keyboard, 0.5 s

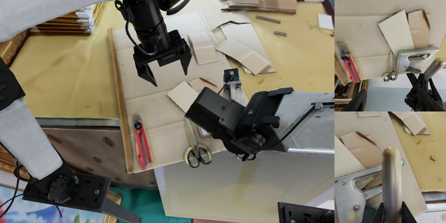R 135 477 278, 19 73 66, 98 -19 -7, 23. L -22 389 341, 22 97 -8, 95 -19 23, 74. Camera 562, -6 85 53, 100 7 0

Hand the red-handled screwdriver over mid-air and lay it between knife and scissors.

R> a66 r4 s19 i1 q13 l3 x23
